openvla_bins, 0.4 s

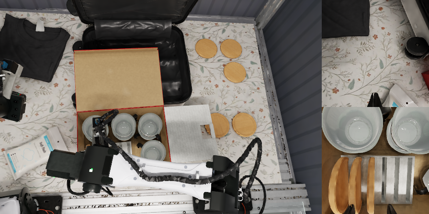R -162 140 723, -15 1 99, 99 -9 15, 36. L -394 -23 717, 3 -21 98, 97 24 3, 0. Camera 886, 12 -35 -93

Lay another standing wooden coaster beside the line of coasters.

125 133 139 128 127 129 65 128 128 128 128 128 128 0
